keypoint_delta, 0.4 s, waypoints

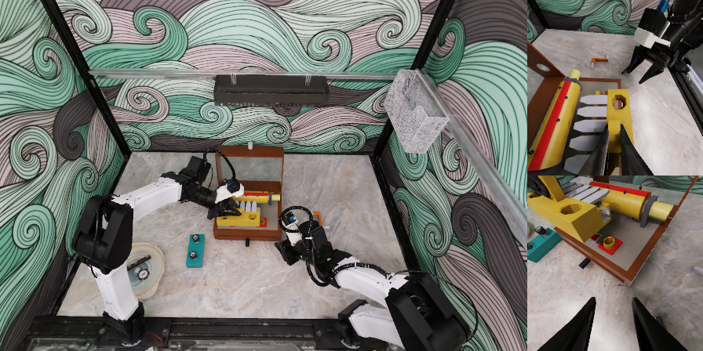R 72 818 428, -51 62 59, 81 11 58, 47. L -77 752 500, 82 57 -4, -1 -6 -100, 14. Camera 900, 1 75 66, 100 -1 0

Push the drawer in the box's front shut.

R542499516468466474436458494 L524518515500502524500498496
